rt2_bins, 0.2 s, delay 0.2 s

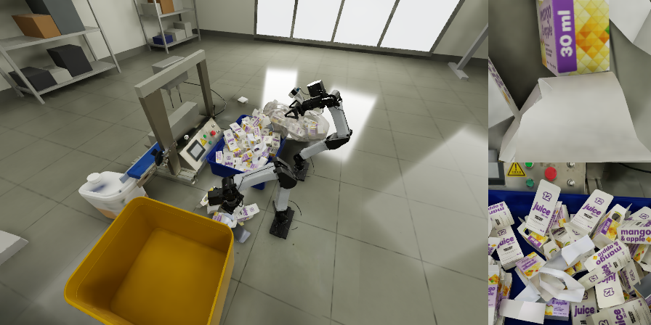R 143 -224 440, 85 -2 -53, 2 -100 7, 95. L 249 304 128, 12 -34 -93, -18 -93 31, 68. Camera -44 810 1017, 30 -65 -70, -91 -42 0

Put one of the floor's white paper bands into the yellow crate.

0 128 128 128 128 128 128 0 128 128 128 127 128 128 98
